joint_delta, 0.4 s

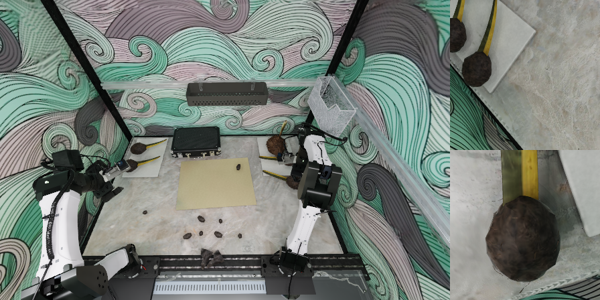R joints -15 120 105 -77 5 -80, 378 -424 114, -4 -8 -100, 91 -42 -1, 93. L joints 24 63 74 -68 16 74, 253 365 271, 59 -5 -81, -67 -59 -45, 93. Camera -128 -67 880, 65 0 -76, -1 -100 -1

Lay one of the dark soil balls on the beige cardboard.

R497501419584500498500 L508596504558500543500
